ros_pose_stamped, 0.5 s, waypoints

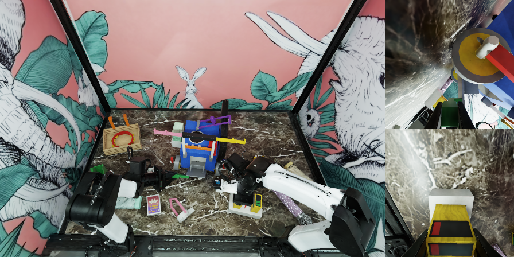R 170 -133 97, 2 5 -100, 98 -20 1, 51. L 281 138 53, 36 -83 -43, 66 -9 74, 18. Camera -122 55 888, 63 0 -77, 0 -100 1
right_pose: {position: {x: 0.1697, y: -0.1334, z: 0.0967}, orientation: {x: -0.774, y: -0.633, z: -0.023, w: 0.015}}
right_gripper: {position: 0.0506}
left_pose: {position: {x: 0.2807, y: 0.1384, z: 0.0533}, orientation: {x: 0.736, y: 0.413, z: -0.052, w: 0.534}}
left_gripper: {position: 0.0179}

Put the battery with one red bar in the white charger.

right_pose: {position: {x: 0.1693, y: -0.1318, z: 0.0947}, orientation: {x: -0.774, y: -0.633, z: -0.026, w: 0.020}}
right_gripper: {position: 0.0719}
left_pose: {position: {x: 0.2811, y: 0.1393, z: 0.0532}, orientation: {x: 0.736, y: 0.414, z: -0.046, w: 0.534}}
left_gripper: {position: 0.0048}
